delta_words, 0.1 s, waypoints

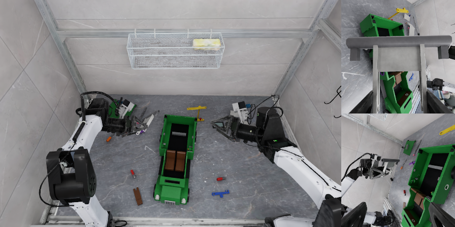R 177 634 452, -84 29 45, 43 87 25, 89. L -129 697 485, 83 52 22, 56 -78 -28, 70. Camera 899, 0 78 63, 100 0 0

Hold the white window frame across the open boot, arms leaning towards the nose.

R left 35 up 45 near 10 tipnear 4 ccw 8 tipleft 12 close 1 L right 80 up 50 near 30 tipnear 3 cw 5 tipright 16 close 40
